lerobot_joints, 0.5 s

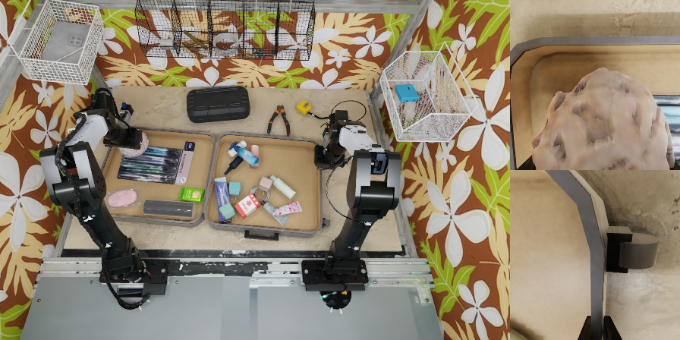R joints -3 107 73 -52 -9 3, 354 -294 52, 7 15 -99, -8 -98 -15, 9. L joints 13 111 83 -42 6 17, 431 385 78, 33 -3 -94, -10 -100 0, 71. Camera -150 -43 958, 47 -2 -88, 0 -100 2
{"right_j1.pos": -2.8, "right_j2.pos": 107.1, "right_j3.pos": 73.4, "right_j4.pos": -51.8, "right_j5.pos": -9.2, "right_j6.pos": 3.0, "right_grip.pos": 10, "left_j1.pos": 13.0, "left_j2.pos": 111.3, "left_j3.pos": 82.5, "left_j4.pos": -42.3, "left_j5.pos": 6.4, "left_j6.pos": 17.4, "left_grip.pos": 78}

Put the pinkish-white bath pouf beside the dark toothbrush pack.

{"right_j1.pos": -2.8, "right_j2.pos": 107.1, "right_j3.pos": 73.4, "right_j4.pos": -51.8, "right_j5.pos": -9.2, "right_j6.pos": 3.0, "right_grip.pos": 5, "left_j1.pos": 13.0, "left_j2.pos": 111.3, "left_j3.pos": 82.5, "left_j4.pos": -42.3, "left_j5.pos": 6.4, "left_j6.pos": 17.4, "left_grip.pos": 100}
